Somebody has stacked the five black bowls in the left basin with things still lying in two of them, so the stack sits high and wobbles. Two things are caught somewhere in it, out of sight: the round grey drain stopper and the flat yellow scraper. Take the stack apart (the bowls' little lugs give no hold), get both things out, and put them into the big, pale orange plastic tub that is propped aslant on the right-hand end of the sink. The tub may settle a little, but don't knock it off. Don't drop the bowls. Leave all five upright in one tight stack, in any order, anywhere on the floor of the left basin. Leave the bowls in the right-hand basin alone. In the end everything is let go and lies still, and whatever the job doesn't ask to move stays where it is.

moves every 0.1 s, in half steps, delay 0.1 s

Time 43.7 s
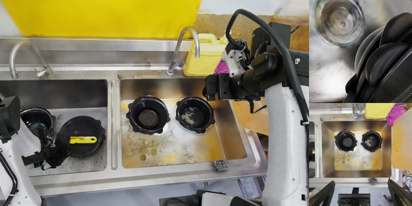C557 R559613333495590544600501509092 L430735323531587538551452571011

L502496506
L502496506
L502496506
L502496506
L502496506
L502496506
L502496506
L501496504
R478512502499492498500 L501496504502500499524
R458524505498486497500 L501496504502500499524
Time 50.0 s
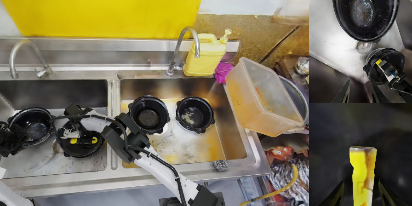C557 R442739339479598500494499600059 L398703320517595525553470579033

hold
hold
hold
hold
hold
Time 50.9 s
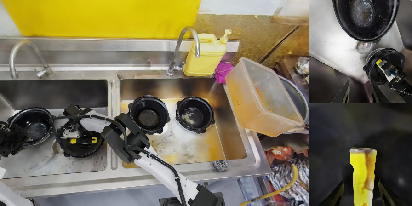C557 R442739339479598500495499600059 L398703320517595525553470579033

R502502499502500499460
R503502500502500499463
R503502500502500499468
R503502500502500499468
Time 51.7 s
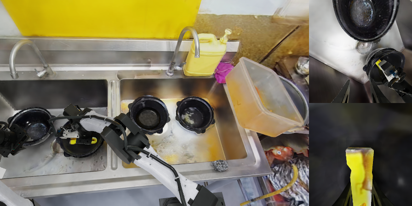C557 R442739339480598500495498600033 L398703320517595525553470579033

R503468498
R502432499
R500396500
R496348505
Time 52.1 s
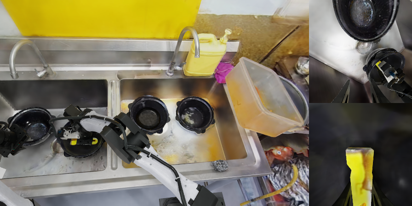C557 R444737338481598499494500600033 L398703320517595525553470579033

R491314515503504508490
R493294521506510511490
R502290519507514512490
R518298514507520509490
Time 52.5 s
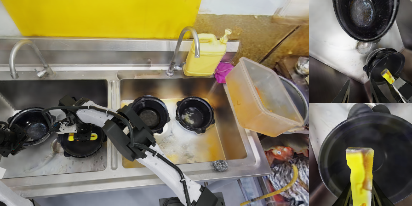C557 R445716336484599498496502600033 L398703320517595525553470579033

R532308508506524508490
R551320511506530508490
R567324511506536508490
R591336513507544509490 L519508498502502499500
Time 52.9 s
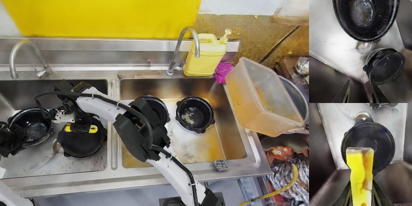C557 R452687334483599501508501600033 L398703320517595525553470579033

R607346513509550511490 L536514497503506498500
R623366511509558511490 L559522492504508495500
R631382512510562513490 L576524494505510494500
R637396510510566513490 L582522494505510494500
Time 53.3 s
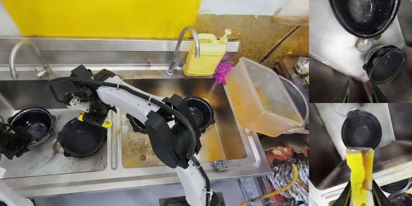C557 R468670334481598506530500596033 L403706319519595525555469578033

R641402509511568511490 L580520496506510495500
R641406509513568513490 L576516497509508495500
R643408508513568513490 L576514497508508494500
R645410507511568511490 L563510496506506495500
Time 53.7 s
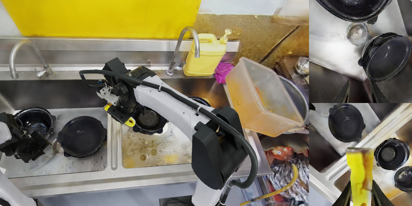C557 R490658334481597516560498580033 L416711318523594526559465573033

R648414501510568510490 L550506499506504495500
R650420500512564509490 L530500499
R651424502512562509490 L519496498
R651428504513556507490 L510496500
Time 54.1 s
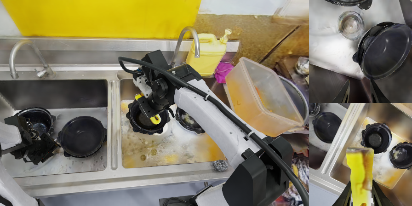C557 R514646335485595526584498555033 L422713317526593527559463571033

R651432504513552507490 L507496502
R651436504515548506490 L507494502
R648438504516542505490 L506494501
R644438509518536504490 L506494501
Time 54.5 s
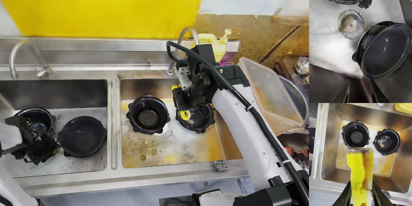C557 R543636338494593536598498521033 L423713317527593527559463572034

R639434513521530504490 L502494503
R638428521525524503490 L499494506
R636426526527520502490 L498496504
R636432528527516502490
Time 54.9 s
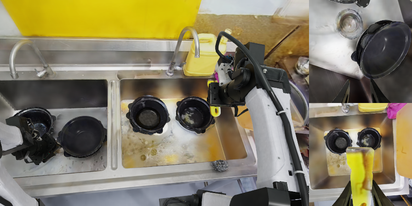C557 R566631340501590543600499501033 L424712317526592528559462571033

R637442536526514500490
R638454537522510498490
R638460537519504498490
R641472537514496499490
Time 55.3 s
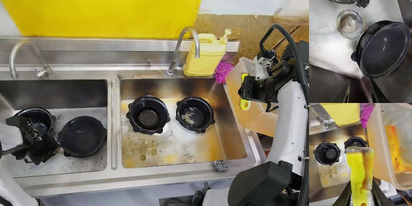C557 R591626345507587550599500486033 L424712317526592528559462571033

R641482537512490496490
R637496536509484495490
R634506532504478495490
R621506528504478495490
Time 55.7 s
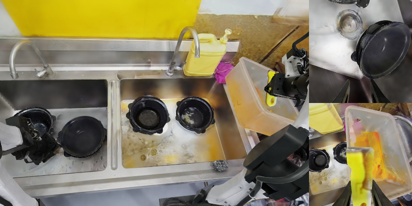C557 R616628351507586551599501485033 L424712317526592528559462571034

R611504528505478494490
R579494520505480494490
R559486517507484492490
R530478509508488494490
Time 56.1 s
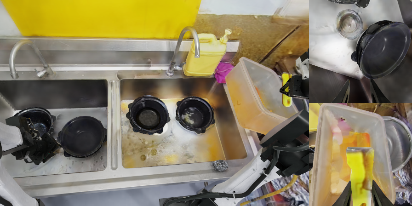C557 R633633354503587548600500492033 L424712317526592528559462571034

R515474503509492495490
R506476498508494497490
R506478498509496498490
R506480498507496499490
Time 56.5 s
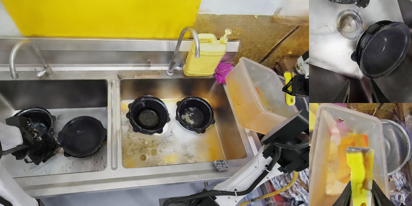C557 R635633356503587549600499496032 L424712317526592528559462571034

R506480498507498499490
R506482498506498498490
R502492499
R500494500
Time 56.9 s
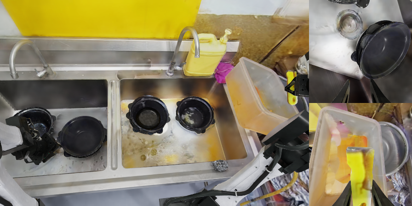C557 R636631355503586551600499496032 L424712317526592528559462571034

R500494500
R500494500
R502496499
R502496499
R502496499
hold
R500496500
R500496500
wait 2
R496518498492500503490
R490540497488502507490
R485572497477502513490
